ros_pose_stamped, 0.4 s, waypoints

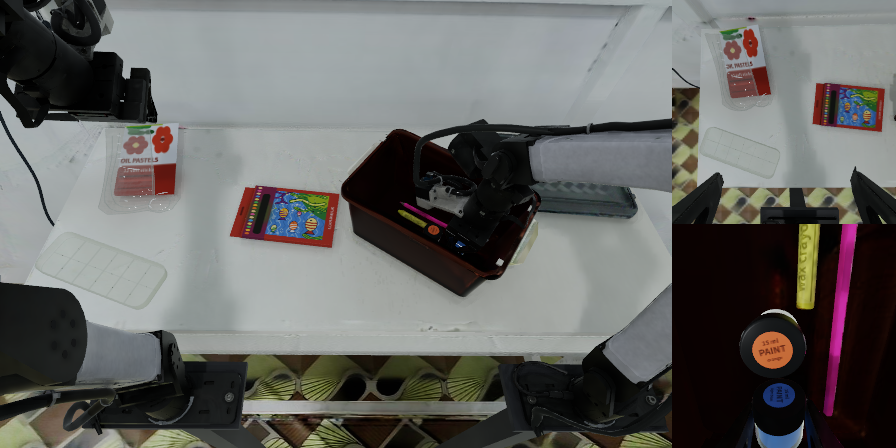R 267 -158 37, 7 11 -99, 81 -59 -1, 34. L 267 350 320, 48 0 -88, -2 -100 -1, 92. Camera -130 75 654, 58 -1 -82, 0 -100 2
right_pose: {position: {x: 0.2666, y: -0.1576, z: 0.0368}, orientation: {x: -0.889, y: -0.453, z: -0.054, w: 0.033}}
right_gripper: {position: 0.0343}
left_pose: {position: {x: 0.2674, y: 0.3498, z: 0.3205}, orientation: {x: -0.969, y: 0.009, z: -0.246, w: 0.001}}
left_gripper: {position: 0.0918}

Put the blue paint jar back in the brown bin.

right_pose: {position: {x: 0.2649, y: -0.1534, z: 0.0292}, orientation: {x: -0.886, y: -0.459, z: -0.052, w: 0.029}}
right_gripper: {position: 0.0212}
left_pose: {position: {x: 0.2674, y: 0.3498, z: 0.3206}, orientation: {x: -0.969, y: 0.009, z: -0.247, w: 0.000}}
